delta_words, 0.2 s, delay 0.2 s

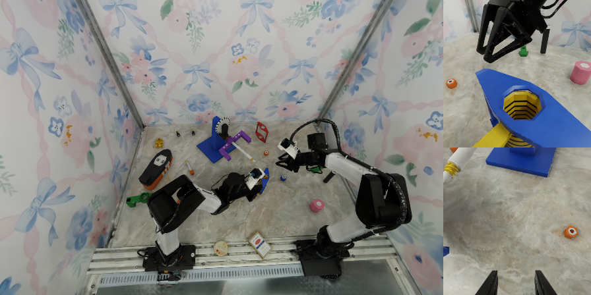R 284 726 495, -67 65 36, 50 5 86, 33. L 181 734 383, 86 26 44, 46 -2 -89, 29. Camera 859, 1 78 62, 100 -1 0

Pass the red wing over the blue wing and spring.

R right 26 away 59 tipaway 3 cw 9 open 1 L right 7 up 3 away 21 tipaway 1 cw 9 close 29
